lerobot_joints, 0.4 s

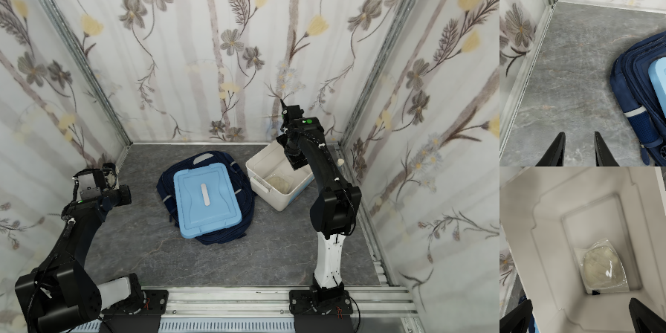R joints 12 116 124 -75 9 75, 461 -230 227, 41 -7 -91, -83 -44 -34, 94. L joints 19 69 48 -25 6 5, 327 401 162, 68 13 -72, 19 -98 1, 30. Camera -134 -64 880, 63 -1 -77, 0 -100 1
{"right_j1.pos": 12.3, "right_j2.pos": 116.4, "right_j3.pos": 123.9, "right_j4.pos": -74.6, "right_j5.pos": 9.5, "right_j6.pos": 75.1, "right_grip.pos": 99, "left_j1.pos": 19.2, "left_j2.pos": 68.8, "left_j3.pos": 47.8, "left_j4.pos": -25.0, "left_j5.pos": 6.1, "left_j6.pos": 5.2, "left_grip.pos": 31}

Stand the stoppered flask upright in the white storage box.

{"right_j1.pos": 3.8, "right_j2.pos": 107.4, "right_j3.pos": 113.6, "right_j4.pos": -63.5, "right_j5.pos": 5.1, "right_j6.pos": 48.4, "right_grip.pos": 88, "left_j1.pos": 19.2, "left_j2.pos": 68.8, "left_j3.pos": 47.8, "left_j4.pos": -25.0, "left_j5.pos": 6.1, "left_j6.pos": 5.2, "left_grip.pos": 31}
